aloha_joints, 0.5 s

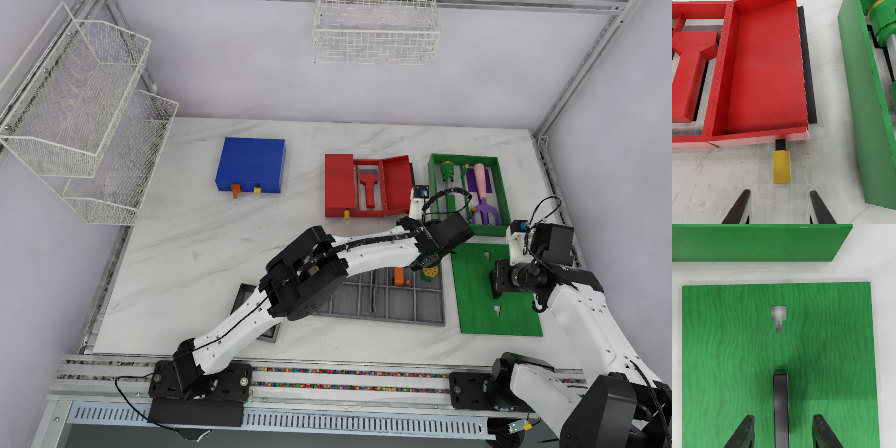R joints -10 60 31 -33 -2 -9, 242 -341 69, 46 -4 -89, -2 -100 4, 34. L joints -61 142 114 -33 -43 -50, 376 -141 51, 77 1 -64, 2 -100 0, 32. Camera -110 45 853, 51 0 -86, 3 -100 2
[-1.066, 2.487, 1.997, -0.577, -0.752, -0.881, 0.34, -0.182, 1.051, 0.539, -0.573, -0.037, -0.159, 0.36]

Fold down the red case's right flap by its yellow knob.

[-1.066, 2.487, 1.997, -0.577, -0.752, -0.881, 0.34, -0.180, 1.049, 0.517, -0.569, -0.039, -0.172, 0.37]
